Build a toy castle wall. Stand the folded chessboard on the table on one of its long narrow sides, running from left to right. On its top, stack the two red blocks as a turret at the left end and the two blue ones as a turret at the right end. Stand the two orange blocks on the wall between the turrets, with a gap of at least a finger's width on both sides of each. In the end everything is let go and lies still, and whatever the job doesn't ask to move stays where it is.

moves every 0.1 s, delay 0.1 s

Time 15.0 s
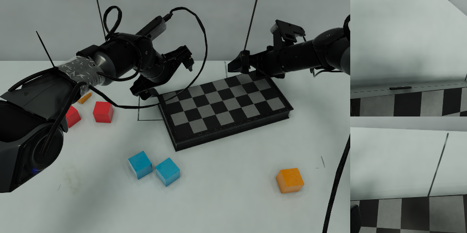C553 R536630386441572537581550531100 L503626383541578548578443526100

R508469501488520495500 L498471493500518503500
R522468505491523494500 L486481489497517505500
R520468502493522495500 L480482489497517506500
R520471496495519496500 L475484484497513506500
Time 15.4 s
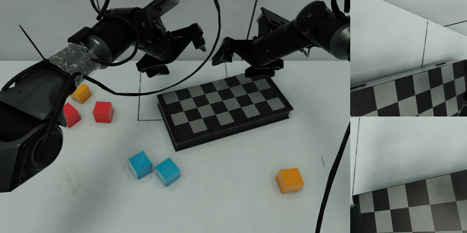C553 R535621381450580533586550508100 L505616383548576543582443509100

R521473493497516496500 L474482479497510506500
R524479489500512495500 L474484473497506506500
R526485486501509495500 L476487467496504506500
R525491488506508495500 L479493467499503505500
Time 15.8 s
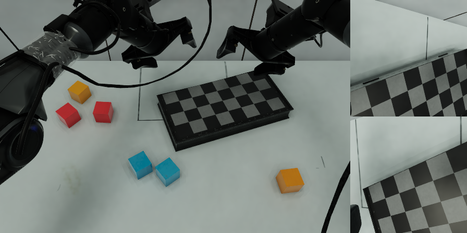C553 R537612373456584532588547497100 L499610379548578541584446503100

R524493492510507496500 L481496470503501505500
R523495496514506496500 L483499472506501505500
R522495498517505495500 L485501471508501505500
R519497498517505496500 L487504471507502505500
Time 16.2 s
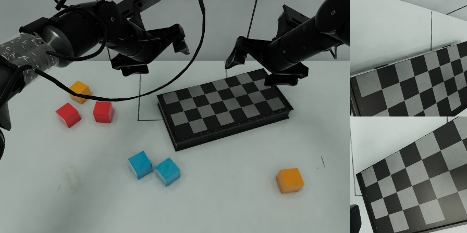C553 R541612364459583538590545498100 L495608371545575547586448500100

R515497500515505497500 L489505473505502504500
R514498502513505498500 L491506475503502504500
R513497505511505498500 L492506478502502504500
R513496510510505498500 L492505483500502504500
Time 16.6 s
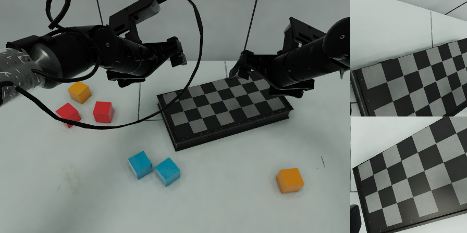C553 R542613359460580544590544501100 L494609365545572553586449496100

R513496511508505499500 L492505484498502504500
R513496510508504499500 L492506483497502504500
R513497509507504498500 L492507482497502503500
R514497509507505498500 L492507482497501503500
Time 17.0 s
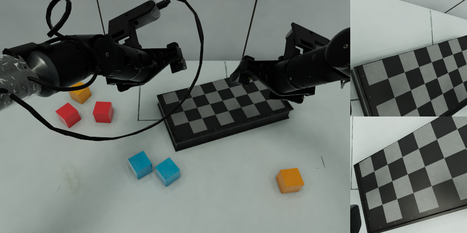C553 R542613356460579546590544503100 L494609363544571554587450495100

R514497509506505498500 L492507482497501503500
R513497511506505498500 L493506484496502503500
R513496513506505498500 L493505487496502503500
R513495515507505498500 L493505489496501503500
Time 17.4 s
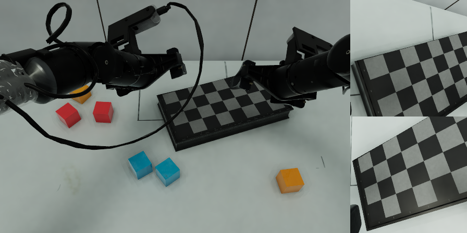C553 R542614354460579546590544502100 L494610361544571555587451494100

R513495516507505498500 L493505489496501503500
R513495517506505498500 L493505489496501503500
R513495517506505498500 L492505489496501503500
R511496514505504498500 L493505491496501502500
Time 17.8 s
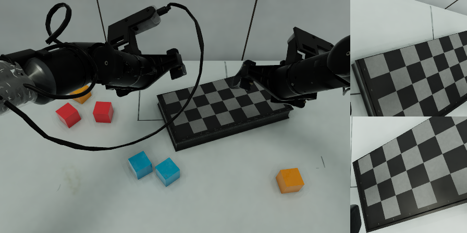C553 R542613356461578548590544502100 L494610360544572554587452494100

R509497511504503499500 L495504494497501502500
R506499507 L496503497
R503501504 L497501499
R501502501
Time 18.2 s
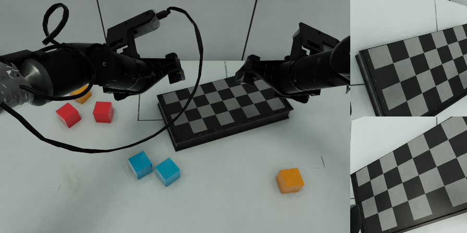C553 R545612358463577552590543501100 L493611358543574551588453495100

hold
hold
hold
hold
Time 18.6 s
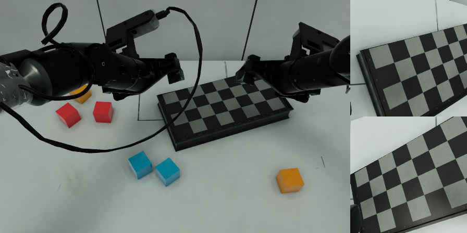C553 R545612358463577552590543502100 L493611358543574552588453494100

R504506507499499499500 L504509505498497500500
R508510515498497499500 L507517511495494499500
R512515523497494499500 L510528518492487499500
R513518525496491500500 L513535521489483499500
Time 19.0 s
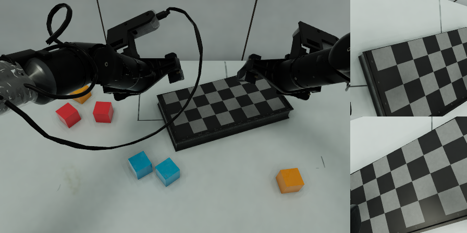C553 R548615363463578551591541504100 L493614361540576551588453501100

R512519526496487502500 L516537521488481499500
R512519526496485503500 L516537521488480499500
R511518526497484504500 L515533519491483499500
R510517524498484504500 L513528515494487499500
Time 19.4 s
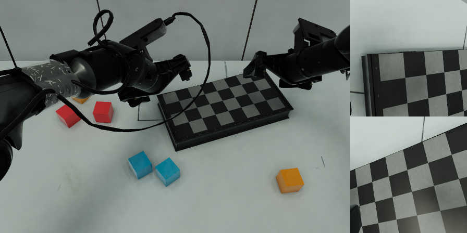C553 R553622374456579542590542515100 L497626368529582549585454526100

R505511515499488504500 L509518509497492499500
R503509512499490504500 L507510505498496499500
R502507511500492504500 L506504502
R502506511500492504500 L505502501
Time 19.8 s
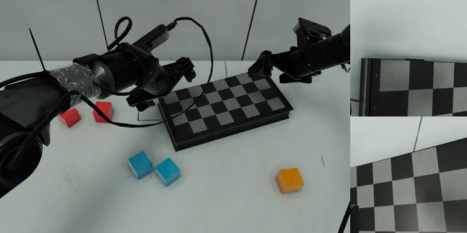C553 R557627381450578537586544525100 L498630370526583549583455533100

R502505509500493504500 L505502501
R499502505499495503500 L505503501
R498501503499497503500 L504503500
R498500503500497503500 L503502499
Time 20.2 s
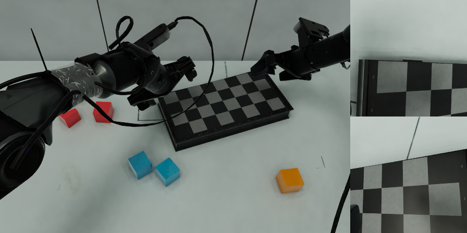C553 R558630384446577535584545529100 L498631371527583548583455532100

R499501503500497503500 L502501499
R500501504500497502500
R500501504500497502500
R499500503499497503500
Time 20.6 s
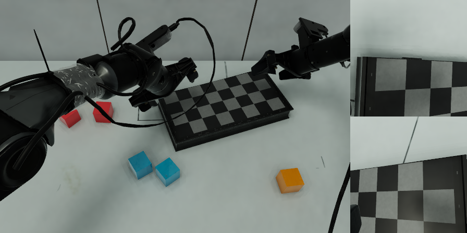C553 R560631386445576535583546531100 L499631371527583548583455533100

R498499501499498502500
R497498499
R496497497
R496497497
